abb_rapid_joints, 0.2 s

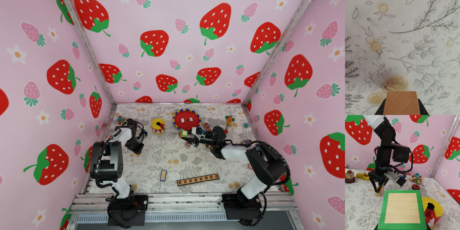R joints 29 96 38 60 -49 -13, 299 8 219, 20 98 1, 95 -20 23, 31. L joints 1 98 59 -52 5 31, 283 291 45, -1 -9 -100, -51 -86 8, 31. Camera -114 86 904, 63 -2 -78, -2 -100 2
T_ROB_R: MoveAbsJ [28.6,96.3,37.8,59.7,-49.4,-12.5], vmax, fine, tool0;
T_ROB_R: g_MoveTo 30.8;
T_ROB_L: MoveAbsJ [1.1,97.9,59.1,-51.6,4.7,30.9], vmax, fine, tool0;
T_ROB_L: g_MoveTo 30.8;

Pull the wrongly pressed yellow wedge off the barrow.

T_ROB_R: g_MoveTo 0.0;
T_ROB_L: MoveAbsJ [1.8,98.4,55.6,-47.6,-0.4,31.1], vmax, fine, tool0;
T_ROB_L: g_MoveTo 0.0;
